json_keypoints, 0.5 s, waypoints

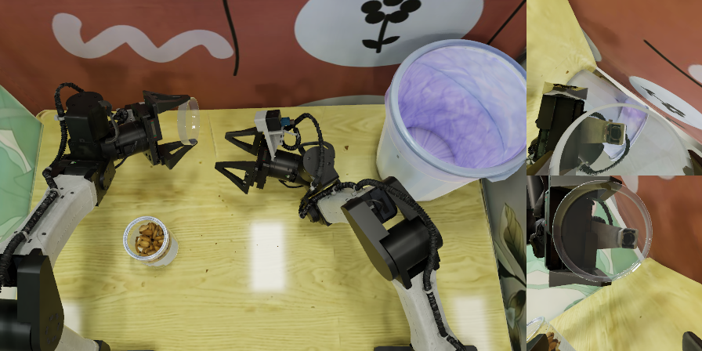R 404 71 131, 24 96 11, 84 -15 -51, 94. L 441 141 191, 44 -85 -28, 61 5 79, 88. Camera 64 4 981, 32 0 -95, -1 -100 0
{"right": {"points": [375.1, -44.6, 117.7, 355.6, 79.6, 160.5, 451.6, 62.8, 102.0]}, "left": {"points": [387.8, 243.3, 225.1, 473.2, 143.7, 234.0, 407.8, 138.1, 148.8]}}

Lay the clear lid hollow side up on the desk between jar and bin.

{"right": {"points": [383.2, -58.0, 125.9, 387.0, 64.2, 177.6, 473.7, 37.6, 108.7]}, "left": {"points": [387.9, 236.6, 207.2, 459.7, 135.1, 199.6, 415.8, 130.0, 149.0]}}
